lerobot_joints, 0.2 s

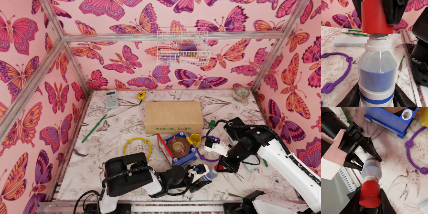R joints 24 66 60 -80 -21 -29, 138 -174 163, -9 36 -93, 80 -53 -28, 28. L joints -71 112 33 65 6 1, 130 -136 76, 20 -95 -23, -98 -21 1, 46. Camera -128 62 880, 64 1 -77, 0 -100 -1
{"right_j1.pos": 23.9, "right_j2.pos": 65.8, "right_j3.pos": 60.5, "right_j4.pos": -80.3, "right_j5.pos": -21.0, "right_j6.pos": -29.3, "right_grip.pos": 31, "left_j1.pos": -70.8, "left_j2.pos": 111.8, "left_j3.pos": 32.6, "left_j4.pos": 65.4, "left_j5.pos": 6.5, "left_j6.pos": 1.3, "left_grip.pos": 50}

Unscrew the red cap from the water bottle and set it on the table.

{"right_j1.pos": 23.9, "right_j2.pos": 65.6, "right_j3.pos": 61.8, "right_j4.pos": -81.1, "right_j5.pos": -21.2, "right_j6.pos": -69.6, "right_grip.pos": 0, "left_j1.pos": -71.0, "left_j2.pos": 111.8, "left_j3.pos": 32.7, "left_j4.pos": 65.9, "left_j5.pos": 6.1, "left_j6.pos": 1.1, "left_grip.pos": 1}
